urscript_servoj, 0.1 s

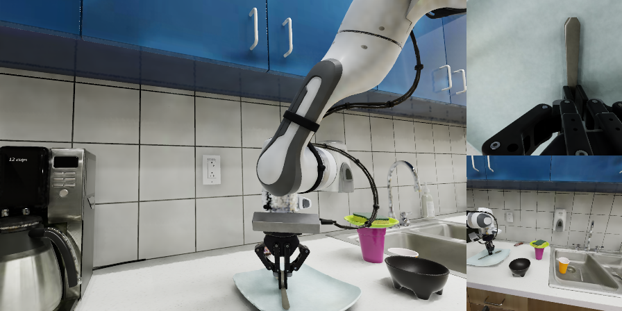R joints 20 18 -4 -131 1 149 40, 513 150 160, 0 0 -100, 48 88 0, 10. Camera 14 457 417, 93 -35 8, -35 -94 -2
servoj([0.3469, 0.3055, -0.0613, -2.2826, 0.0227, 2.5925, 0.7056])
rq_move(226)

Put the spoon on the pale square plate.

servoj([0.3513, 0.3161, -0.0596, -2.2617, 0.0242, 2.5735, 0.7368])
rq_move(255)
